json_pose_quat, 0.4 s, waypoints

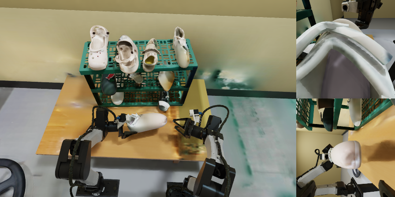R 290 -157 191, 41 90 -18, 7 -23 -97, 93. L 295 63 144, 19 -96 -20, -98 -18 -4, 79. Camera -89 -14 998, 55 1 -83, 4 -100 2
{"right": {"position": [0.290, -0.157, 0.191], "rotation": [0.614, -0.761, 0.101, -0.184], "gripper": 0.093}, "left": {"position": [0.295, 0.063, 0.144], "rotation": [0.391, 0.587, -0.505, 0.497], "gripper": 0.079}}

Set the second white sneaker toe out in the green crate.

{"right": {"position": [0.312, -0.142, 0.190], "rotation": [0.598, -0.773, 0.094, -0.187]}, "left": {"position": [0.292, 0.061, 0.149], "rotation": [0.404, 0.576, -0.507, 0.498], "gripper": 0.038}}
